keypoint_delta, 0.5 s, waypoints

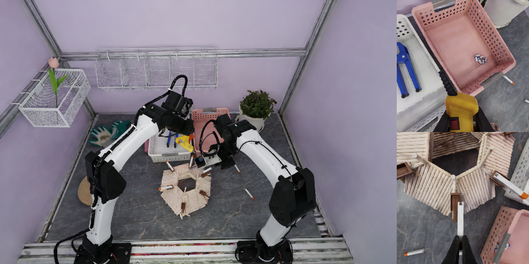R 59 713 416, -35 94 0, -42 -15 90, 6. L -40 661 571, 42 80 43, 87 -21 -45, 29. Camera 874, 0 77 64, 100 0 0

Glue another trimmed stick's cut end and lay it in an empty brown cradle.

R499499500496497496501500486 L499497498477505514528492488
